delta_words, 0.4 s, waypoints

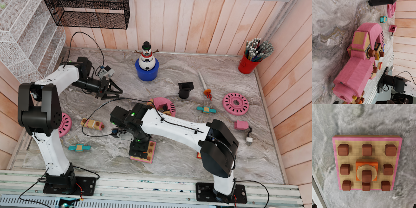R -39 757 248, 2 100 -1, 19 1 98, 91. L -155 726 473, 89 45 -6, 45 -89 -8, 43. Camera 853, 2 86 50, 100 -2 0

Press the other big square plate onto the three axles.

R down 64 away 3 tipaway 1 cw 1 tipleft 1 open 1 L right 0 tipaway 0 close 1
